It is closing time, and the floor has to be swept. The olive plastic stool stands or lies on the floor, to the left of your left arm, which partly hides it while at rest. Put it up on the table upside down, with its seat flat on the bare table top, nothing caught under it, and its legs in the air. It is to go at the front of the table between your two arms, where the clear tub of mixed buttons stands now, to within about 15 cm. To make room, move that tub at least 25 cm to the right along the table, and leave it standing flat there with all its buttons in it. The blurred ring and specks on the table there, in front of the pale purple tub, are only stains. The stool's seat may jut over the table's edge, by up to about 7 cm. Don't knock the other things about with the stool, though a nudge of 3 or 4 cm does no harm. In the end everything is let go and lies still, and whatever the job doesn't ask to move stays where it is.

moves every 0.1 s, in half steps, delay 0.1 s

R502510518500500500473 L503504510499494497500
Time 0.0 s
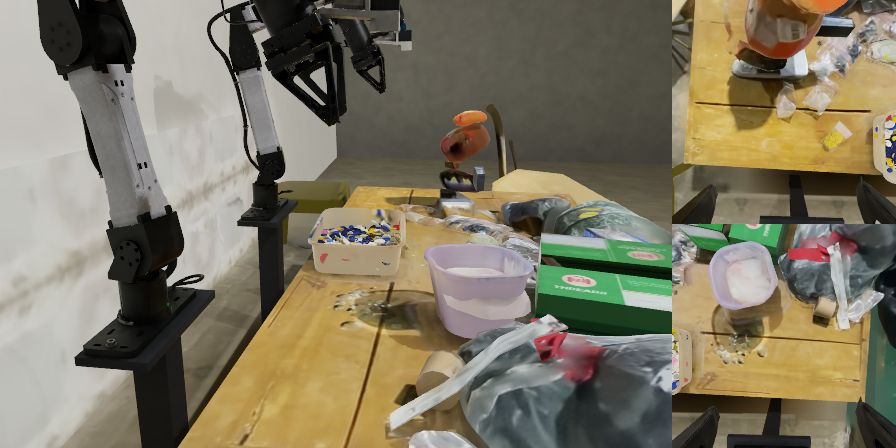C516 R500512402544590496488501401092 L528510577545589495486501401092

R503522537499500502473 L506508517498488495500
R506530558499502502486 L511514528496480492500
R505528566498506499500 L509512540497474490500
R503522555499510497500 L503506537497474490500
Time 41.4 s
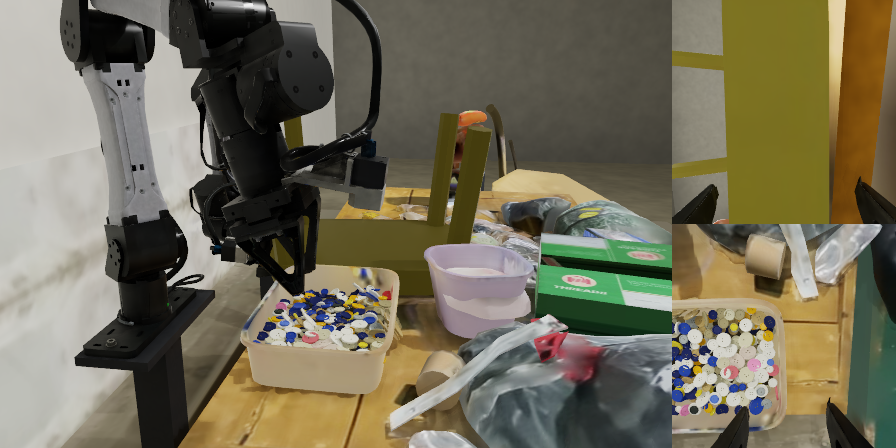C516 R492550375532595495482501402050 L483578487589512456488599503091

L441538491504522506500
L433536490504524506500
L444536494504522506500
L454536498507518505500
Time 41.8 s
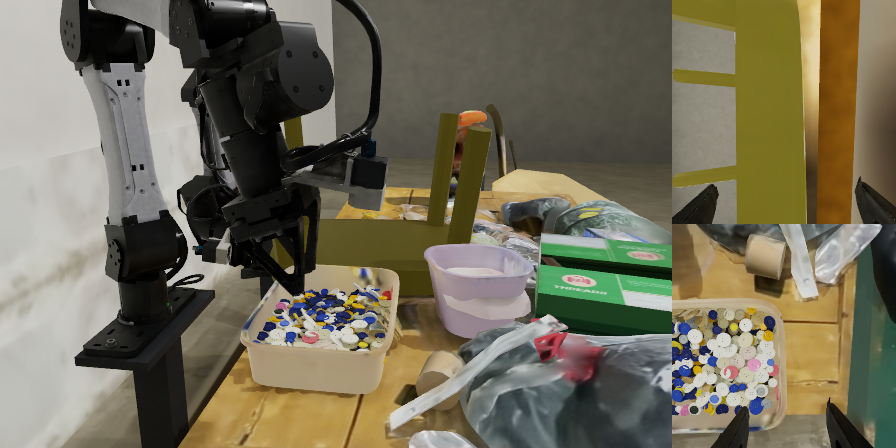C516 R492550375532595495482501402050 L475579485585512448488599503091

L460536500507516505500
L461536501507516505500
L468534501505514504500
L474534501505512504500
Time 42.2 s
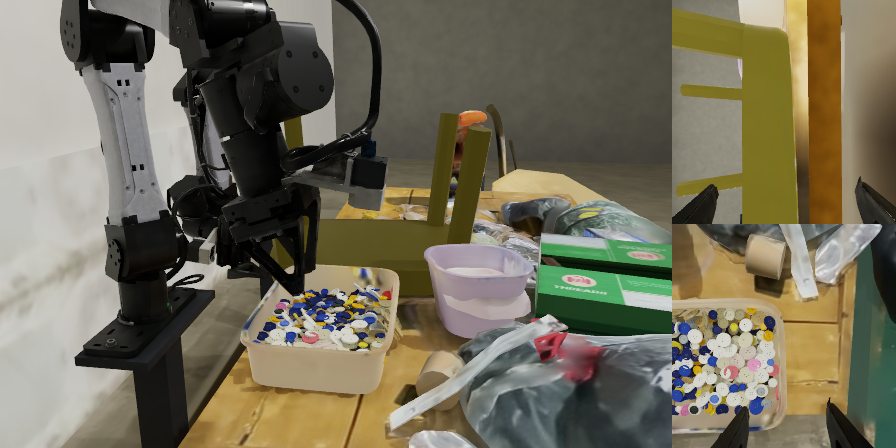C516 R492550375532595495482501402050 L469579484581513443488599504091

L476536502507512505500
L477538504508512503500
L475536504508512503500
L477538504510512502500
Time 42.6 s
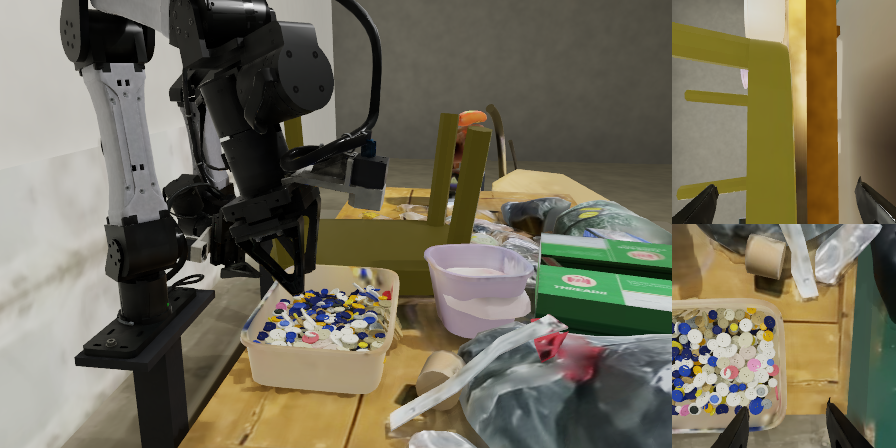C516 R492550375532595495482501402050 L466579484579512440487599503091

L483538506510510502500
L489538507510508502500
L493538506510506502500
L493538506510506502500
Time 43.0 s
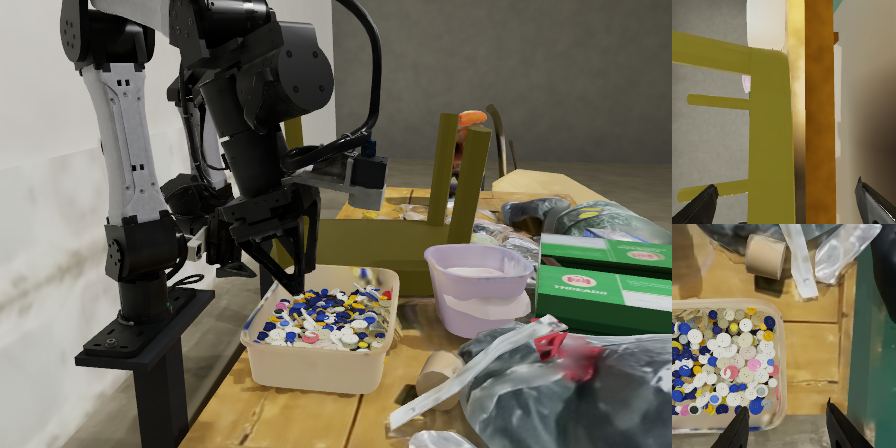C516 R492550375532595495482501402050 L464579484578512438487599503091

L493538506510506502500
L493538506510506502500
L493538506510506502500
L493538506510506502500
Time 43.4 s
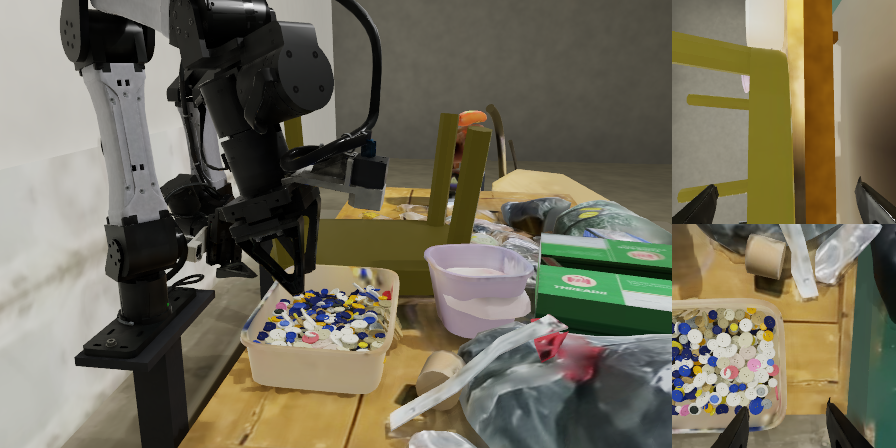C516 R492550375532595495482501402050 L464579484578512438487599504091

L493536506509506503500
L493536506508506503500
L493534506507506505500
L494534504505506504500
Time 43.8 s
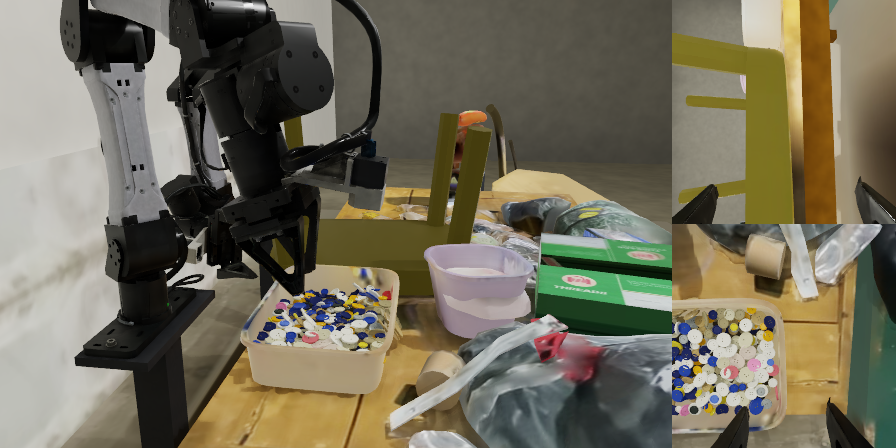C516 R492550375532595495482501402050 L464579484578513439488599505091

L493534506508506503500
L493534506508506503500
L493536506508506503500
L493536506508506503500
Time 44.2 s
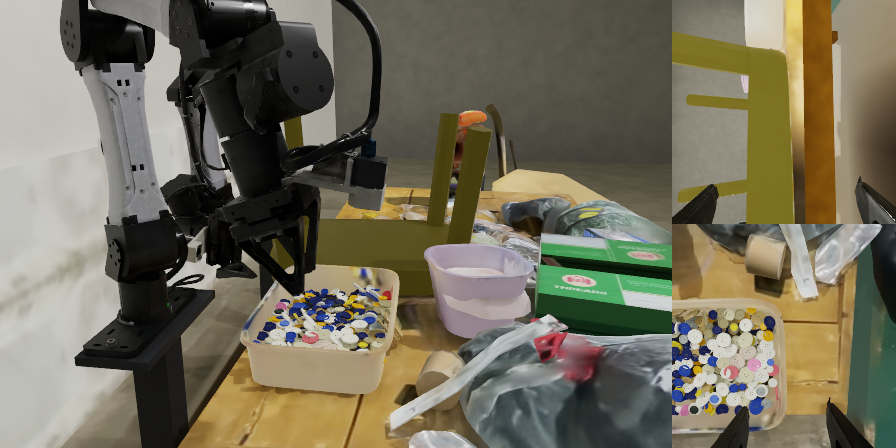C516 R492550375532595495482501402050 L464579484578512438487599504091

L493536506508506503500
L493536506508506503500
L493536506509506503500
L496530505508506503500
L497520503
L499516504
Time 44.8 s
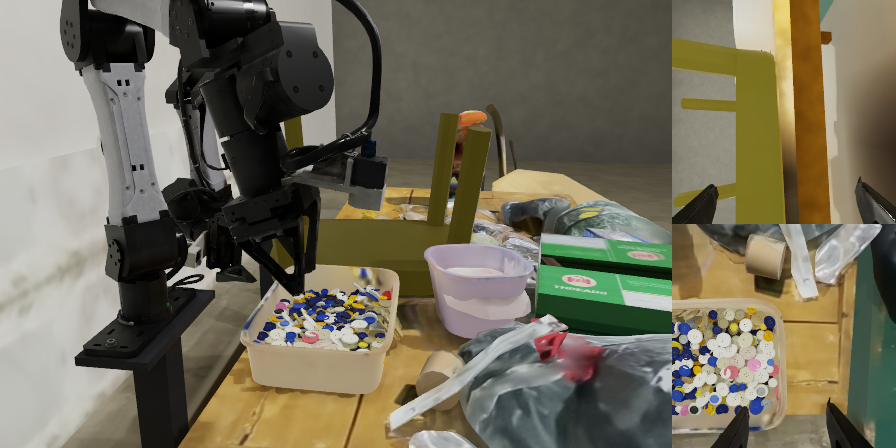C516 R492550375532595495482501402050 L463581484577514437487599506091

L499516504
L500514504
L500514504
L500514504
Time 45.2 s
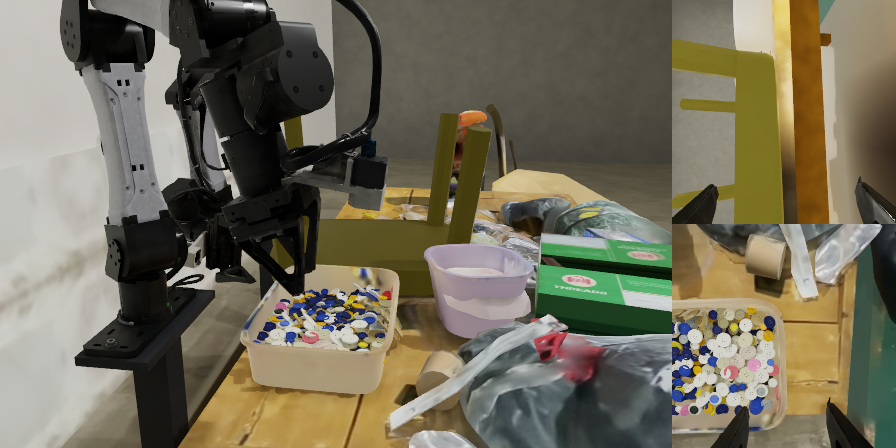C516 R492550375532595495482501402050 L463582484576514437487599506091

done
